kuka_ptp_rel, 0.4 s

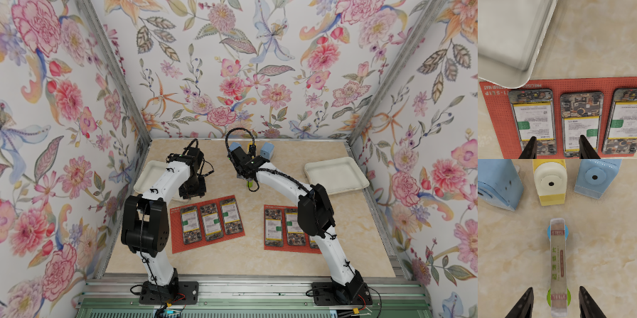R joints 42 136 122 -50 29 44, 467 10 102, 60 -10 -80, -15 -99 1, 37. L joints -11 103 81 -65 -1 -24, 336 244 105, 6 1 -100, 23 -97 0, 38. Camera -113 67 913, 63 -1 -78, 0 -100 1

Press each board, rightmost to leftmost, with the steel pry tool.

R: PTP_REL {A1 -1.00, A2 2.79, A3 0.79, A4 2.38, A5 -0.39, A6 -0.78}
R: GRIP(38.0)
L: GRIP(38.0)
